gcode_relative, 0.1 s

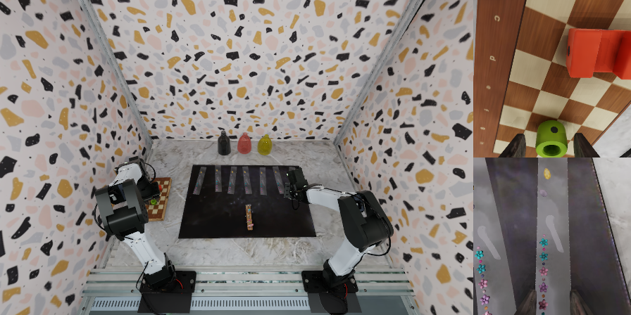R 384 -231 23, 55 -11 -83, -20 -98 0, 31. L 315 437 50, -2 -1 -100, 39 -92 0, 40. Camera -122 60 878, 65 -1 -76, 0 -100 1

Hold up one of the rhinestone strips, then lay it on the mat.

T1 G91 G1 X1.5 Y0.6 Z9.5 A0.6 B-1.3 C0.0 S20.1
T2 G91 G1 X-0.1 Y-0.4 Z9.2 A0.0 B0.0 C0.0 S40.1
